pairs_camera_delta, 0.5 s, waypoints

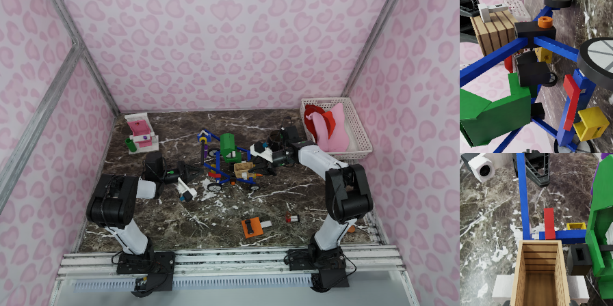R 82 52 968, -89 28 36, -1 -80 60, 37. L -118 73 999, 93 -14 35, -20 60 78, 0. Camera 986, 0 -55 -83

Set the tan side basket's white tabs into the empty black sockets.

R: position x=-30 y=-18 z=-7 rotation rx=+3.2 ry=-10.2 rz=+5.5 grip=-37 | L: position x=+0 y=+0 z=+0 rotation rx=+0.1 ry=+0.0 rz=+0.0
